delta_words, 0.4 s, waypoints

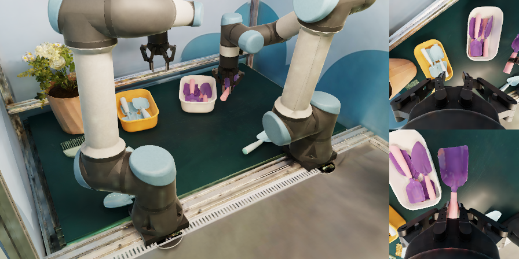R 134 700 1232, 0 100 0, 97 0 -26, 20. L -136 595 1215, 0 100 0, 100 0 -1, 46. Camera 830, 0 59 80, 100 0 0

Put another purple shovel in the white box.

R left 87 down 13 away 78 ccw 14 close 20 L left 105 up 4 near 143 tipaway 0 open 1
